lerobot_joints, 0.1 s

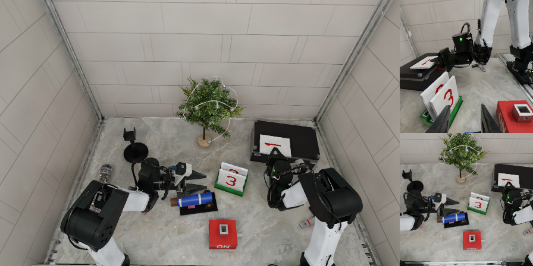R joints 14 109 32 69 24 93, 452 -269 125, 97 -19 -13, 13 -1 99, 9. L joints -20 96 31 61 66 8, 268 35 190, 4 -100 -3, -100 -4 -8, 38. Camera -129 54 922, 65 -1 -76, 0 -100 1
{"right_j1.pos": 13.6, "right_j2.pos": 109.4, "right_j3.pos": 32.3, "right_j4.pos": 69.2, "right_j5.pos": 24.2, "right_j6.pos": 93.3, "right_grip.pos": 10, "left_j1.pos": -20.1, "left_j2.pos": 95.8, "left_j3.pos": 31.2, "left_j4.pos": 60.7, "left_j5.pos": 66.2, "left_j6.pos": 8.5, "left_grip.pos": 40}

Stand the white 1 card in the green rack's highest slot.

{"right_j1.pos": 14.8, "right_j2.pos": 95.8, "right_j3.pos": 32.6, "right_j4.pos": 49.8, "right_j5.pos": 18.4, "right_j6.pos": 82.5, "right_grip.pos": 0, "left_j1.pos": -19.4, "left_j2.pos": 92.1, "left_j3.pos": 33.6, "left_j4.pos": 56.8, "left_j5.pos": 72.8, "left_j6.pos": 13.4, "left_grip.pos": 41}
